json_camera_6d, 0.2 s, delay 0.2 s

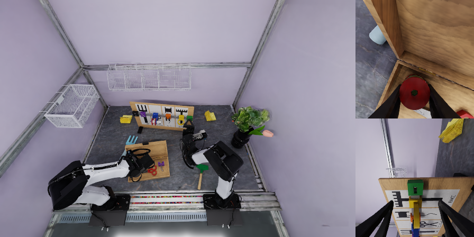R 72 39 887, 11 -77 63, 0 63 77, 84. L -259 308 868, -25 21 94, 87 -39 31, 47. Camera 886, -1 -63 -77
{"right": {"position": [0.072, 0.039, 0.887], "rotation": [0.994, 0.088, -0.072, 0.000, 0.633, 0.774], "gripper": 0.084}, "left": {"position": [-0.259, 0.308, 0.868], "rotation": [-0.436, -0.895, 0.089, 0.865, -0.390, 0.315], "gripper": 0.047}}

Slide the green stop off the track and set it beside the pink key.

{"right": {"position": [0.075, 0.024, 0.898], "rotation": [0.993, 0.086, -0.077, 0.005, 0.635, 0.772], "gripper": 0.084}, "left": {"position": [-0.260, 0.285, 0.839], "rotation": [-0.435, -0.896, 0.090, 0.865, -0.389, 0.317], "gripper": 0.040}}
